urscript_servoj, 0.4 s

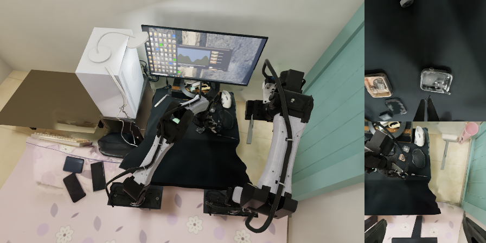R joints -14 78 98 -84 -6 -12, 274 -249 425, 45 0 -89, -1 -100 0, 92. L joints -32 150 116 -53 1 92, 419 -67 46, 4 -3 -100, -83 56 -5, 2. Camera -131 8 1062, 48 3 -88, 7 -100 1
servoj([-0.2405, 1.3588, 1.7058, -1.4745, -0.0974, -0.2052]) # right
rq_move(0) # right
servoj([-0.5629, 2.6216, 2.0165, -0.9293, 0.0132, 1.5979]) # left
rq_move(249) # left

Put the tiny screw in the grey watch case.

servoj([-0.5776, 2.6466, 2.0358, -0.9320, 0.0102, 1.5747]) # left
rq_move(255) # left
